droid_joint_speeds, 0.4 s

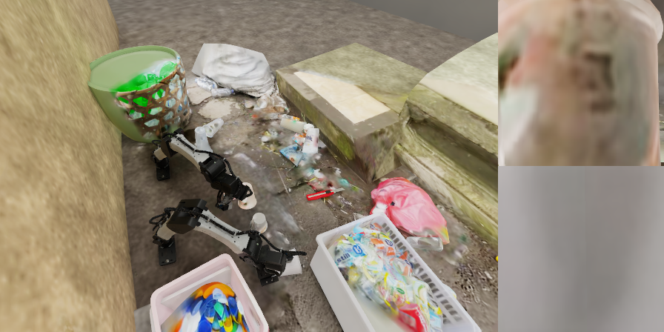R joints -33 122 88 -39 -9 -29, 404 -461 31, 32 -2 -95, -5 -100 1, 94. L joints -55 137 132 -66 -38 102, 390 -144 153, 65 13 -75, -42 88 -21, 65. Camera 251 -718 1034, 17 62 -77, 96 -27 0

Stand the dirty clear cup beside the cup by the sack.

[0.00, 0.00, 0.00, 0.00, 0.00, 0.00, 0.00, -0.03, 0.02, -0.24, 0.19, -0.03, 0.10, 0.33]
